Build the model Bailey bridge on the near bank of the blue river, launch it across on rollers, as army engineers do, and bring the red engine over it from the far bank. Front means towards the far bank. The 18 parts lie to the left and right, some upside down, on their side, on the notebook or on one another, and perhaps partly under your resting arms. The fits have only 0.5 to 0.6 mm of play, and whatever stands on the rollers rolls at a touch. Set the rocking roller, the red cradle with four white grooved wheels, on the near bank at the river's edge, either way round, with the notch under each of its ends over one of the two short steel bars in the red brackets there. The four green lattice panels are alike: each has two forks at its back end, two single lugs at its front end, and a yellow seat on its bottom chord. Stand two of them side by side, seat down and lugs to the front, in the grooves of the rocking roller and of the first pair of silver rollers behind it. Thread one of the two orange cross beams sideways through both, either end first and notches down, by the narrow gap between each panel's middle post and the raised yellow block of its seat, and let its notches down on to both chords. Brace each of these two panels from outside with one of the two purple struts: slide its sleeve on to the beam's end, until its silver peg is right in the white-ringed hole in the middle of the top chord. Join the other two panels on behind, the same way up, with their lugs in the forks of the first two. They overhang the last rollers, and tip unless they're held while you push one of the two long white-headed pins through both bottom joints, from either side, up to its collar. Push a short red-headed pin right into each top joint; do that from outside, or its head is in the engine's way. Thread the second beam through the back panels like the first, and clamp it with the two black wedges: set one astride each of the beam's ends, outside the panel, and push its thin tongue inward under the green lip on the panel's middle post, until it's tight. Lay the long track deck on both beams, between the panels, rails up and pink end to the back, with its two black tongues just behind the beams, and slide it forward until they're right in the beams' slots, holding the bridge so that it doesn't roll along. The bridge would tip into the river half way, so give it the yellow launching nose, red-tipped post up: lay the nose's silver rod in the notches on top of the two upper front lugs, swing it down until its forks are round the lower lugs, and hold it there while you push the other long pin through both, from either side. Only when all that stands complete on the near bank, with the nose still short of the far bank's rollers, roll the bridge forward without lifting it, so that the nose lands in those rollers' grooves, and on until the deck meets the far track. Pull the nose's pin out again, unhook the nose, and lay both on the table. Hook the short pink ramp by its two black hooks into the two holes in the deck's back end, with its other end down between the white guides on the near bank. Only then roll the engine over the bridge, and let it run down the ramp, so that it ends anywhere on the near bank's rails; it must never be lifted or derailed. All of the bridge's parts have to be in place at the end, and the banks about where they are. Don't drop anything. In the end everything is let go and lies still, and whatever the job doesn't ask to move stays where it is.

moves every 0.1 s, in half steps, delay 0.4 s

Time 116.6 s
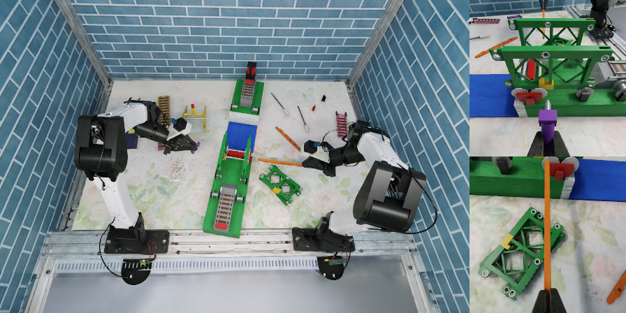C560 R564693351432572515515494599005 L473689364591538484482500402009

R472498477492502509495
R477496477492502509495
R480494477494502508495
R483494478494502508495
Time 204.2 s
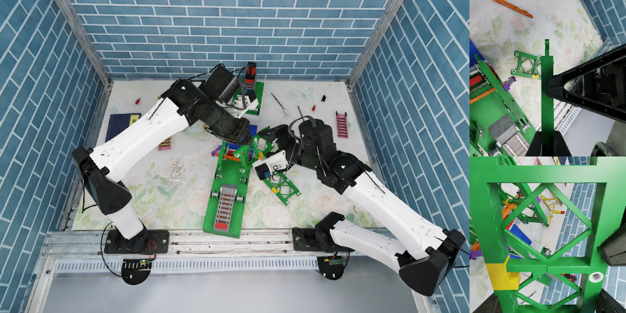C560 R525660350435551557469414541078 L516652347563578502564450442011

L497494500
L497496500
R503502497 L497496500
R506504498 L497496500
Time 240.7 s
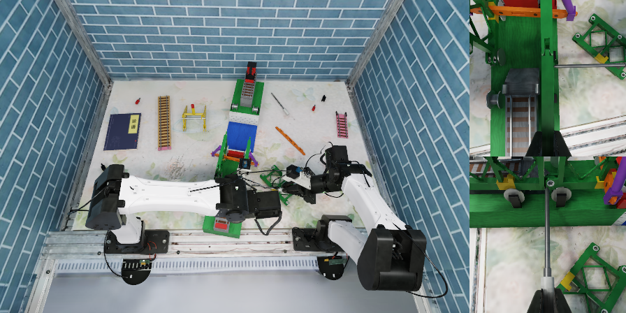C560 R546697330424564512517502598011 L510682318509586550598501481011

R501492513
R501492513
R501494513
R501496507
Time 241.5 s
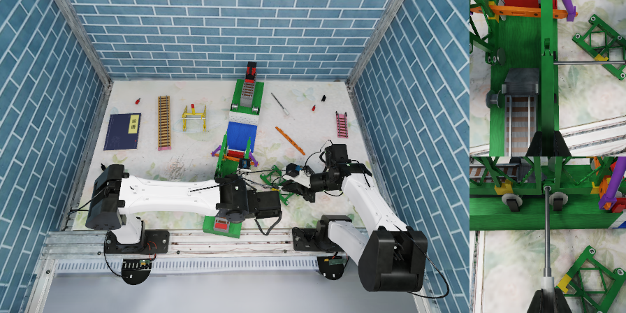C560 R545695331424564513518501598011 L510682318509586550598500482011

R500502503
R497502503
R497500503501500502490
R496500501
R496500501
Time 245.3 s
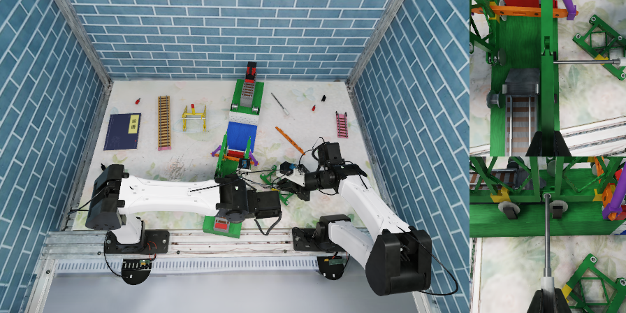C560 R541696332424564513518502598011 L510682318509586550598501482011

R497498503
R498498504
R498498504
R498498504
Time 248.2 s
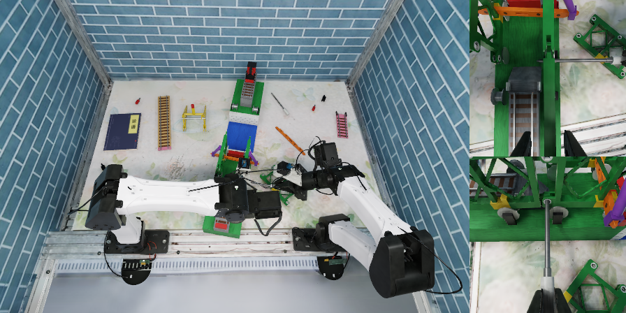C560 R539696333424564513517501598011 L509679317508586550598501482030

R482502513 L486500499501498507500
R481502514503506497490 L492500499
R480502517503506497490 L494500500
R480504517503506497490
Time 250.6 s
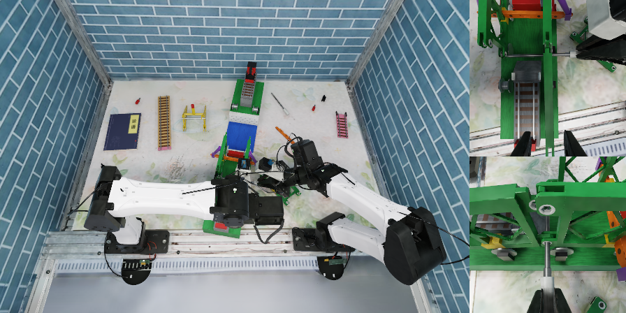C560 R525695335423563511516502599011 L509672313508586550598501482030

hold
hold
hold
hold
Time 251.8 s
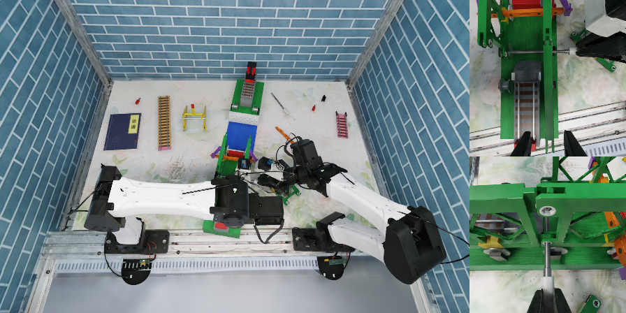C560 R526696336424564514518500598013 L509672313508586550598501482030

hold
hold
hold
hold
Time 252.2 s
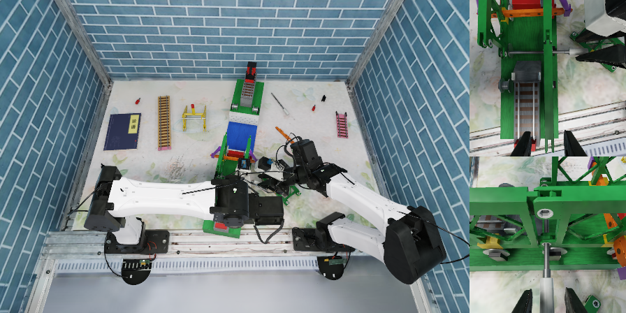C560 R526696336424564514518500598030 L509672313508586550598501482030

hold
R503500497499500498500
R507502496
R515498492495500497500
R521494487495498497500
R535482485493498495500
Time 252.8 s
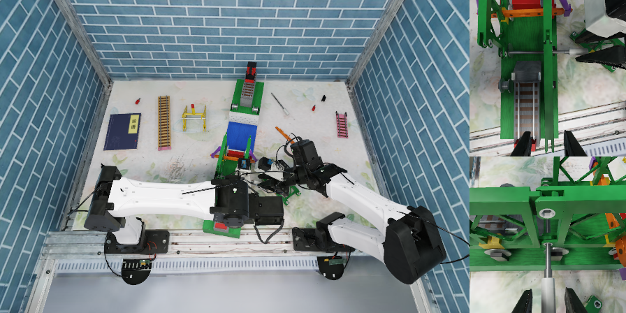C560 R525696336424563513518501598030 L509672313508586550598501482030

R545468485496498495500
R550456491495504491540
R552454492488508486540
R546468492479512479540
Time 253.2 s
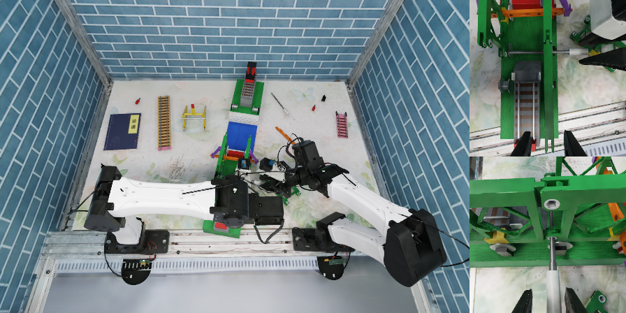C560 R528696334424564512518504598030 L509672313508586550598501482030

R543482492472518471523
R543500492467520465513
R544510496466526461500
R545516500466530458500
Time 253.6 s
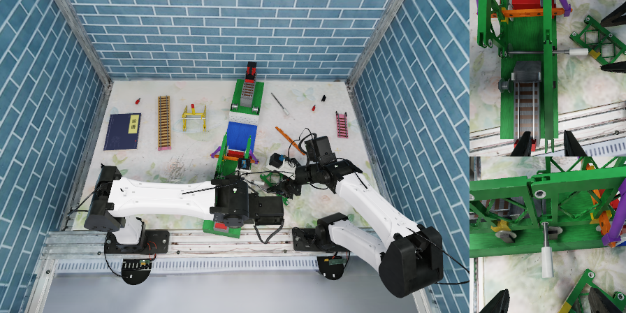C560 R535690335427567514524506597074 L509672313508586550598501482030

R547518502469532455500
R546520505472534456500
R546522507473534454500
R548526509478536453500
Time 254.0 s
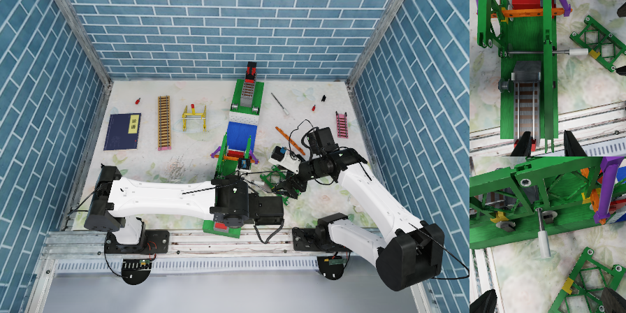C560 R539688335437577510534516593092 L509672313508586550598501482031

R547528512479536452500
R544534517486536451500
R544538523489536451500
R538544522493534453500
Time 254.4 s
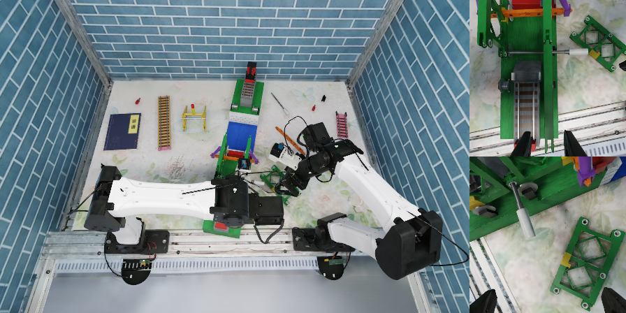C560 R544691335454589506551521584092 L509672313508586550598501482031

R534544524497530457500
R528538520500524463500
R524534519502520472500
R522532513500514476500
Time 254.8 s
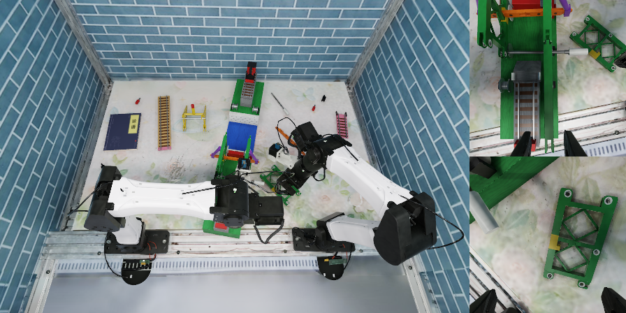C560 R549698336474597502566516573092 L509672313508586550598501482031

R519530507500510479500
R517528504500508482500
R515526502501506483500
R514518504501504486500
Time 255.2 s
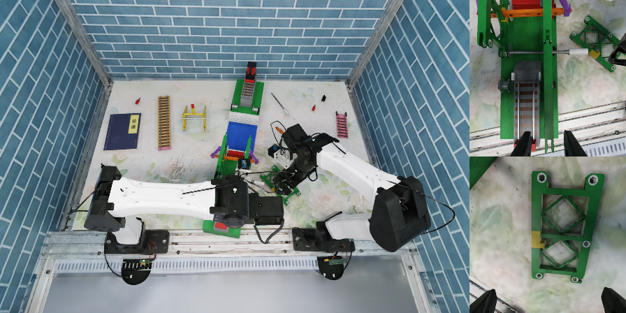C560 R551703338488599502576508565092 L509672313508586550598501482031

R514518501500502484500
R516518500498502486500
R516518497498500486500
R516514497498500489500
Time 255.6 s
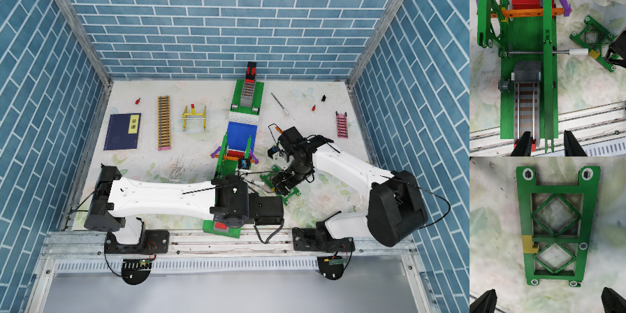C560 R552707338493600502578504562092 L509672313508586550598501482031

R513510499499500490500
R513506502499500490500
R513506499499500490500
R513506499499498490500
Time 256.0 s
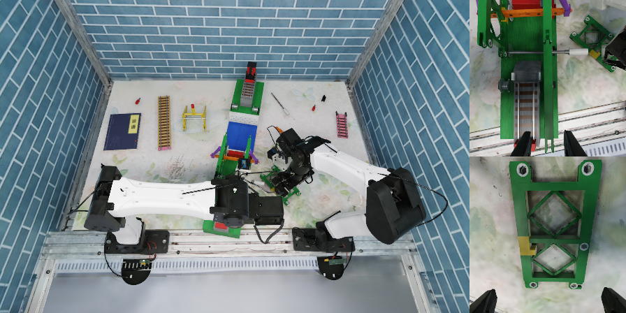C560 R552708338495600501579503561092 L509672313508586550598501482031

R511504501499498490500
R509504498499498493500
R506502498
hold
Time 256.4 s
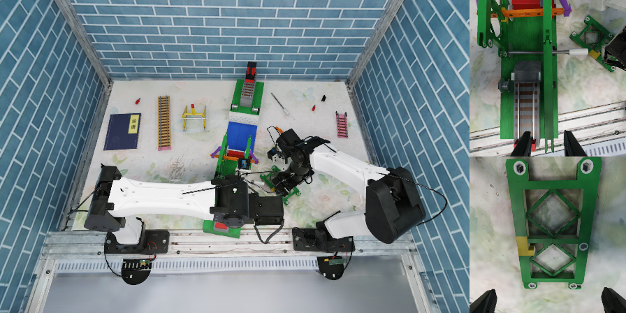C560 R553709338496600501579502561092 L509672313508586550598501482031

hold
hold
hold
hold
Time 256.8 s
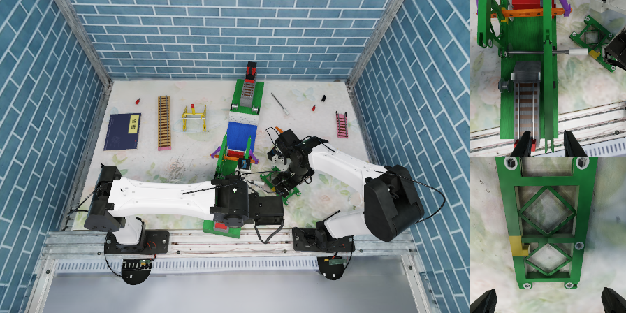C560 R554710338500600501579499561092 L509672313508586550598501482031

hold
hold
R495504504503500503500
R494512508
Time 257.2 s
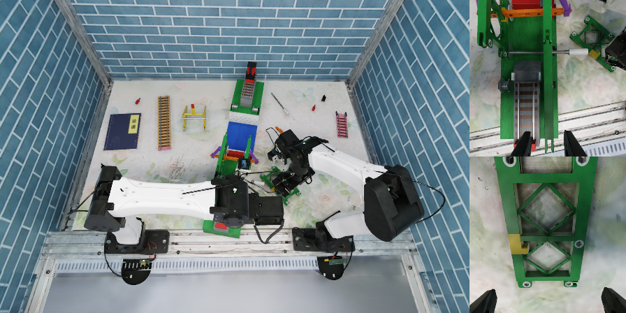C560 R554710338500600501579499561092 L509672313508586550598501482031

R494526508
R492538507
R494532505
R494528508
R494524511504500505500
R494524508
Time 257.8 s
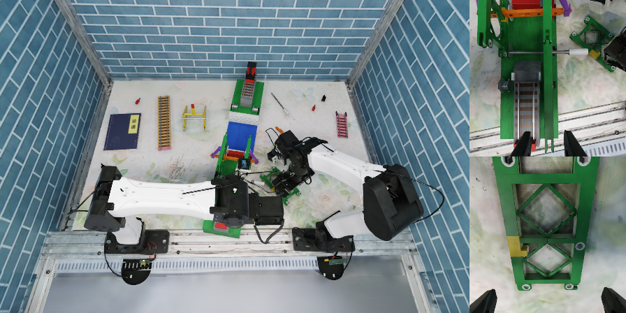C560 R554711338500600501579499561092 L509672313508586550598501482031

R497524505
R495522507
R497518505
R497518505
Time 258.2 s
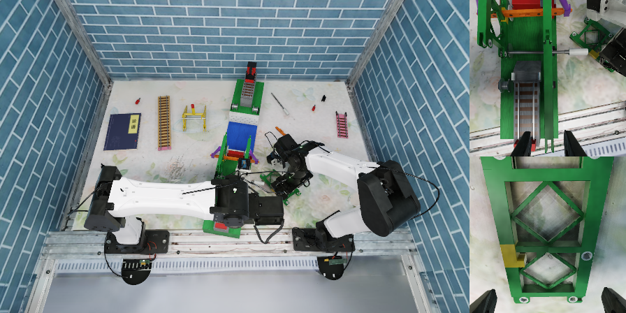C560 R554716338501600500579499561092 L509672313508586550598501482031

R495516504
R495516504
R497512503501500502500
R497510503
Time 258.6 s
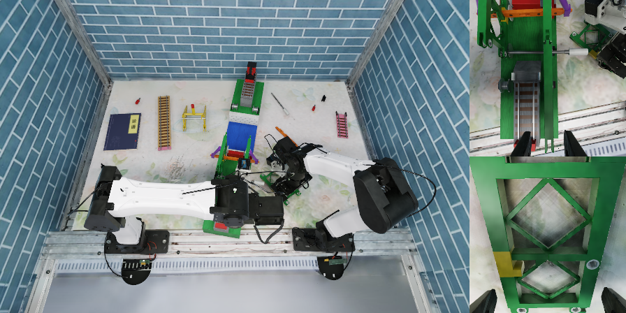C560 R554718337501600500579499561092 L509672313508586550598501482031

R497506503
R497506503
R497506503
R497506503
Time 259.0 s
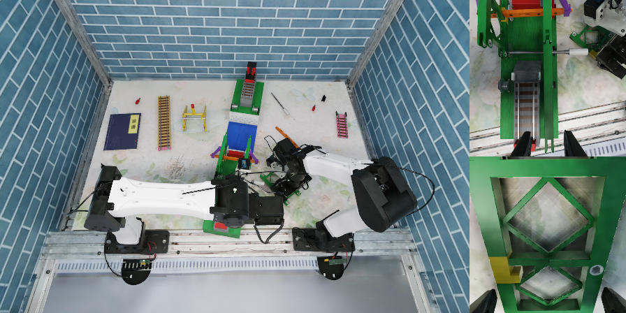C560 R554720337501600501579499561092 L509672313508586550598501482031

R498504501
hold
hold
hold
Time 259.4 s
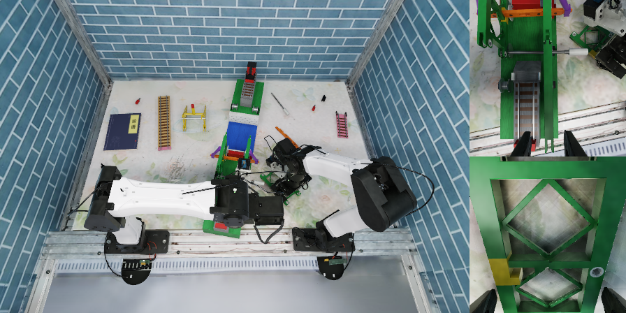C560 R554720338500600501579499561092 L509672313508586550598501482031

hold
hold
R500500500498500501460
R500500500498500501460
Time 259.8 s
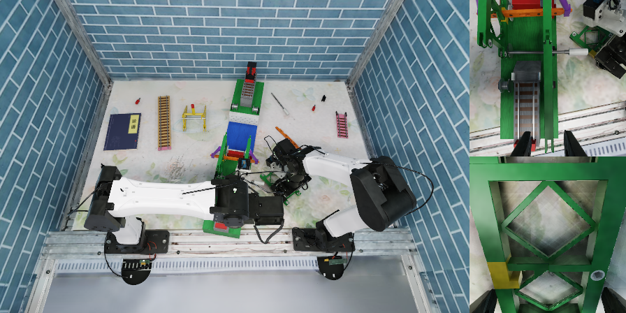C560 R554721338500600501579499561092 L509672313508586550598501482031

R500500500498500501460
R500500500498500501460
R500500500498500501460
hold
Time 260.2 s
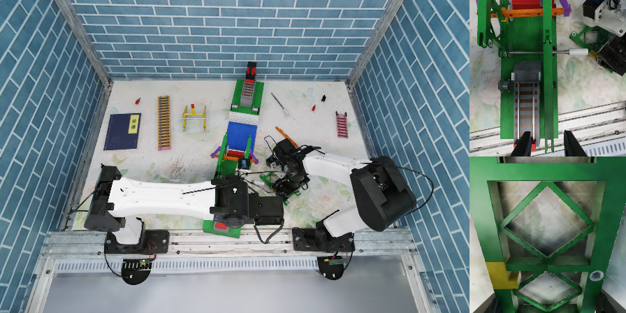C560 R554721338500600501579499561078 L509672313508586550598501482031

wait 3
R502490493496500498490 L496492501494502500500
R506480489495500497490 L493484501489504502500
R508458491 L495462510477508501500
R509440498497498500490 L496440517467514499500
R513432518504494505490 L496432532464518495500
R519434534509490508490 L495438536464524492500
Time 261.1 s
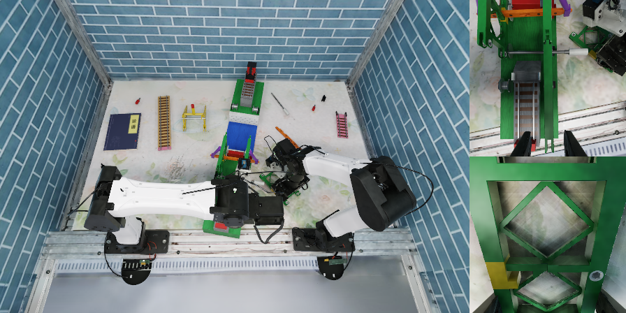C560 R554721338500600501579500562078 L509672313509587549598501481031

R520448533511488506490 L495454528468526496500
R525456534512482508490 L501456528471530491500
R528456542515476511490 L508452530474532486500
R528456547516476512490 L509458532476530484500
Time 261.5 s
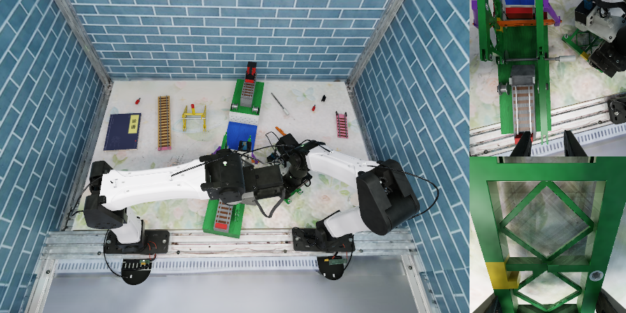C560 R555714338499600498578502563078 L510662318515591539597493479031

R525452556522472513490 L513456539482532479500
R523450557524466516490 L523456541485534473500
R520452554526468514490 L523460536488532474500
R520448557530464516490 L530458543494532468500
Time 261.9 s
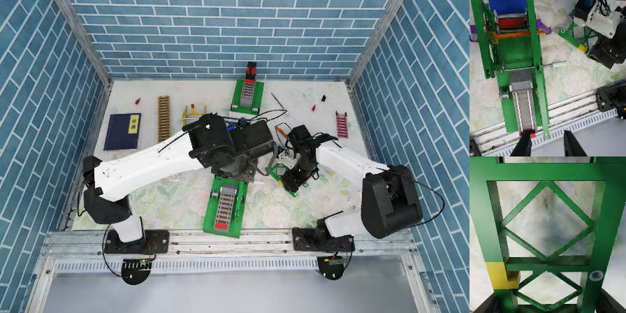C560 R560710343494600501574504567078 L510653327524593527595484472031

R517444556531458518490 L535458546498534464500
R519440561537456518490 L537466545502534463500
R513438560540452518490 L538472541505532464500
R508442554541452517490 L534486521503528470500
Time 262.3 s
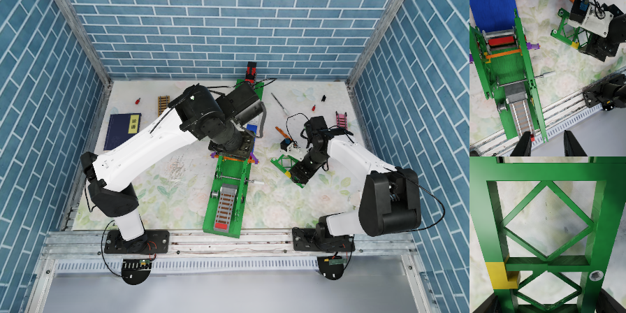C560 R565706350486599506566504575078 L511647336536592519589473464031

R505444551541450517490 L526496509502522477500
R501444550543452516490 L518490500503516482500
R500444548544452514490 L514478498504510483500
R495448546546454513490 L510470496504508483500
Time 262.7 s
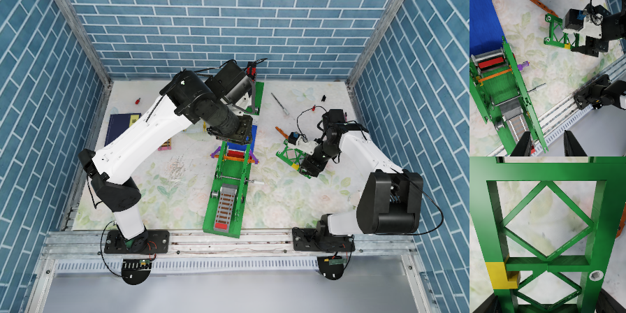C560 R569700357476596515551499586078 L513644344548587514581463455031

R494450545545456511490 L507470496502506485500
R492450542546456510490 L506470495504506486500
R492446542549458510490 L505470496504504486500
R490446540549458510490 L503474497502504487500
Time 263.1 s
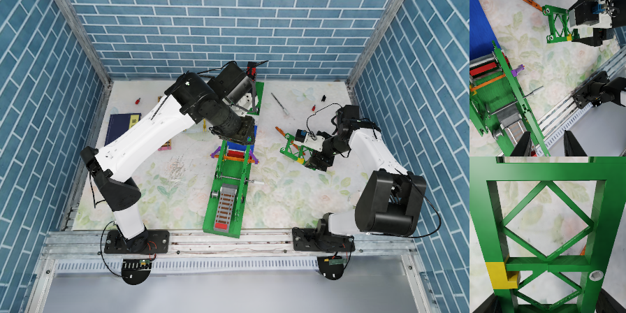C560 R571694362464590524533488594078 L515647345551586511577461450031

R490446538550460509490 L502480499502502490500
R486444536552460508490 L502492499
R485444534552462508490 L503502500
R481440533553464509490 L503508500
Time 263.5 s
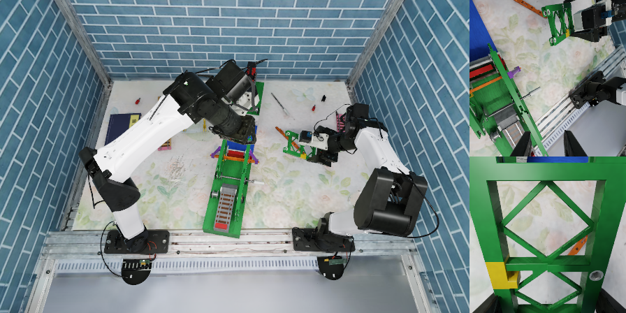C560 R571690365454583532515472595078 L515645344554584511575458449031

R479438531555468511490 L500506500
R470432529556470515490 L500506500
R462428523555472518490 L500506500
R452426512555474518490 L500504500
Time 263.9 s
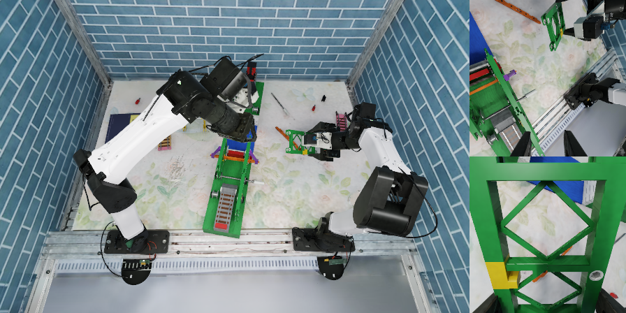C560 R570686369445574539499453588078 L515642344557581511573456448031

R448424501556474515490
R441424493553474506490
R434428486552474499490
R426434477547476493490
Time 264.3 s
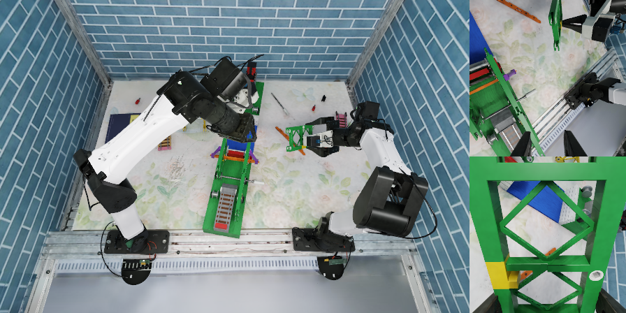C560 R567680373435561546491434575078 L515643344557581511573456448031

R426440469545478487490
R426444464538484488490
R430450463529492488490
R457466479518502493490
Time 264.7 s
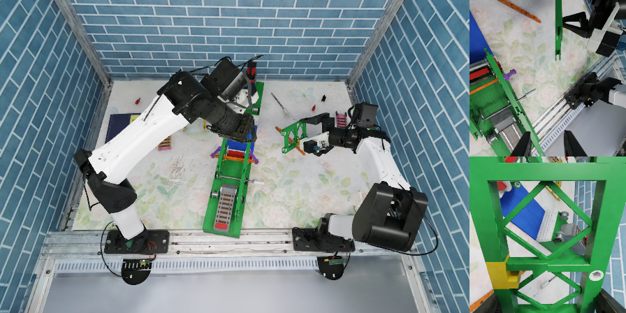C560 R559672371428548550485419556078 L515643344557582511573456448031

R463470479510508496490
R462476478504512499490
R467478481503510500490
R469472479504512502490
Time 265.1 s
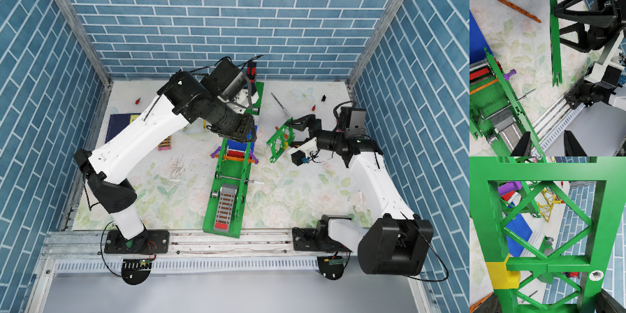C560 R545665363424544547473412538078 L515643344557582511573456448031

R474476486504514502490
R471476482505512503490
R481476490505512503490
R490476498505514506490
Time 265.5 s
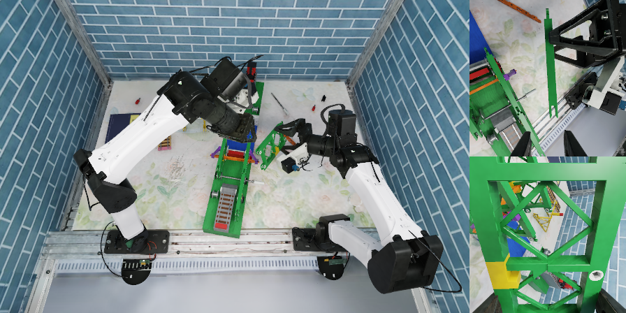C560 R538663357424545547470412536078 L515643344557582511573456448031

R492476499505512506490
R489476496507510505490
R489472496508510506490
R490474498508510506490
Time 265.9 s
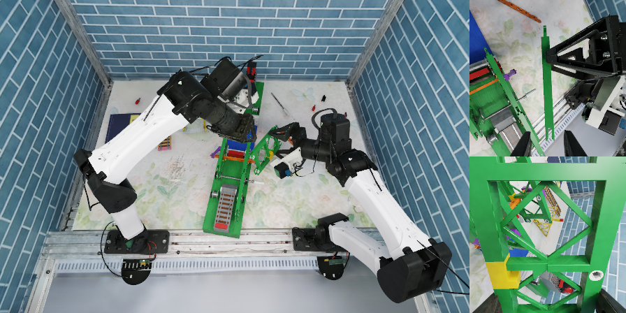C560 R533662353425546547469412536078 L515643344557582511573456448031

R494474502507510508490
R494474502507508508490
R493474501507506508490
R492474499509506508490
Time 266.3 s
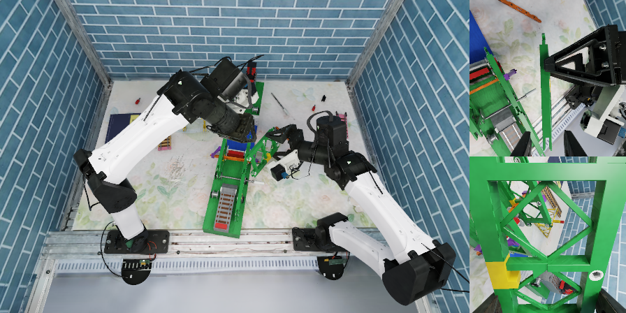C560 R531662351425547547468413537078 L515643344557582511573456448031

R496474501509506508490
R500474506509508508490
R502472509509508508490
R499474508507508508490
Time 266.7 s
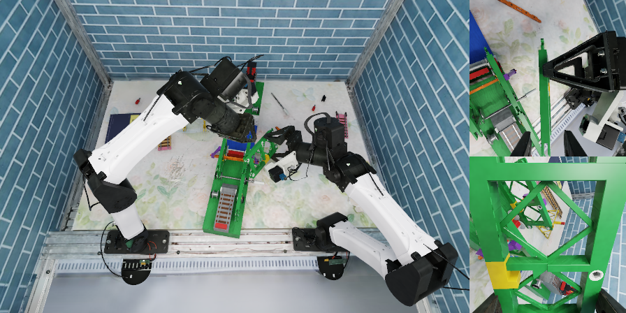C560 R529662350425547547468413537078 L515643344557582511573456448031

R499474508508508509490
R498476507507506508490
R500482506505504506490
R500490503
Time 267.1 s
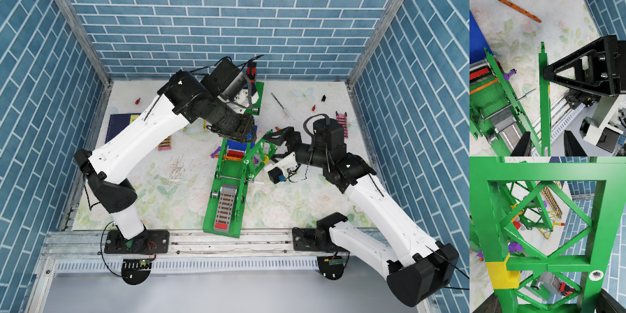C560 R529662349425547547468413537078 L515643344557582511573456448031

hold
hold
hold
hold
